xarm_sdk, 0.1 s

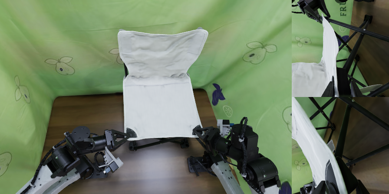R 95 -207 227, 60 57 -57, -42 -38 -82, 42. L 94 88 231, 23 -93 -28, -7 27 -96, 24. Camera -91 23 866, 51 -3 -86, -5 -100 1
right.set_servo_cartesian([95.4, -207.0, 226.6, -124.5, 0.5, -47.0])
right.set_gripper_position(378)
left.set_servo_cartesian([94.4, 87.9, 230.6, -106.0, -0.1, -165.8])
left.set_gripper_position(215)

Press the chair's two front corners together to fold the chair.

right.set_servo_cartesian([112.9, -195.0, 244.7, -123.1, 0.1, -44.0])
right.set_gripper_position(322)
left.set_servo_cartesian([103.2, 87.1, 247.5, -106.1, -0.2, -163.7])
left.set_gripper_position(160)
